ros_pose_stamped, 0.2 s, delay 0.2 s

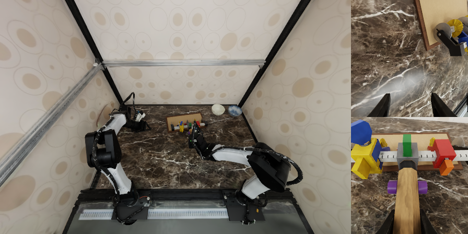R 343 -64 82, 78 12 -62, 14 -99 -2, 28. L 395 267 114, 22 -55 -80, -17 -83 53, 56. Camera -55 64 799, 63 -1 -77, -1 -100 0
right_pose: {position: {x: 0.3425, y: -0.0636, z: 0.0820}, orientation: {x: -0.897, y: -0.059, z: -0.435, w: 0.039}}
right_gripper: {position: 0.0279}
left_pose: {position: {x: 0.3950, y: 0.2666, z: 0.1143}, orientation: {x: 0.949, y: -0.051, z: 0.130, w: 0.284}}
left_gripper: {position: 0.0565}

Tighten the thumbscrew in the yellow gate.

right_pose: {position: {x: 0.3595, y: -0.0617, z: 0.0793}, orientation: {x: -0.903, y: -0.068, z: -0.422, w: 0.031}}
right_gripper: {position: 0.0000}
left_pose: {position: {x: 0.3949, y: 0.2666, z: 0.1144}, orientation: {x: 0.948, y: -0.052, z: 0.131, w: 0.284}}
left_gripper: {position: 0.0562}
